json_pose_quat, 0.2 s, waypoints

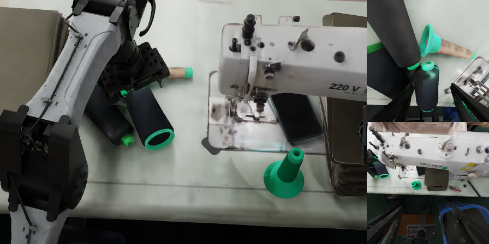R 273 -275 318, 50 -1 -86, 0 -100 1, 95. L 487 75 66, 4 -18 -98, 43 -89 18, 74. Camera -1 -4 849, 48 0 -88, 0 -100 0
{"right": {"position": [0.273, -0.275, 0.318], "rotation": [0.006, 0.965, 0.002, 0.261], "gripper": 0.095}, "left": {"position": [0.487, 0.075, 0.066], "rotation": [0.091, 0.971, 0.220, 0.002], "gripper": 0.074}}

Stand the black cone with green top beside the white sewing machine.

{"left": {"position": [0.487, 0.074, 0.045], "rotation": [0.066, 0.973, 0.221, -0.009]}}
